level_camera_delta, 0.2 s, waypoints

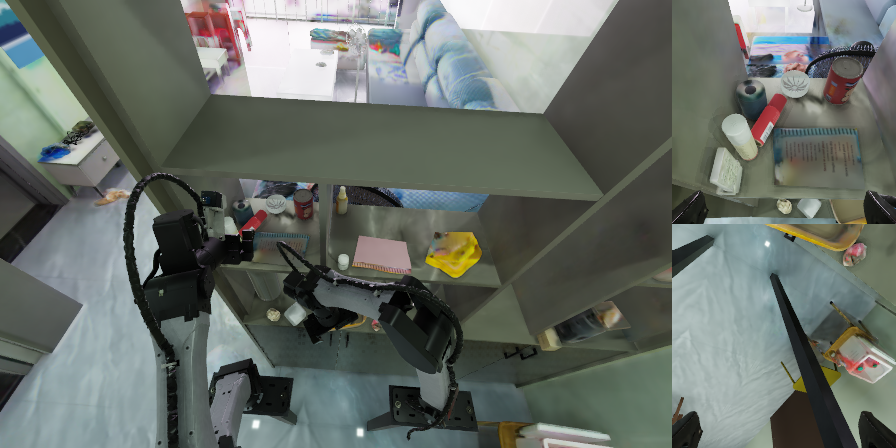R 22 791 246, 23 97 -7, 87 -17 46, 93. L -223 508 370, 4 52 85, 100 0 -5, 93. Camera 1127, 2 79 62, 100 -3 0

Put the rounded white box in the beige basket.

R487521503505508491500 L500500500
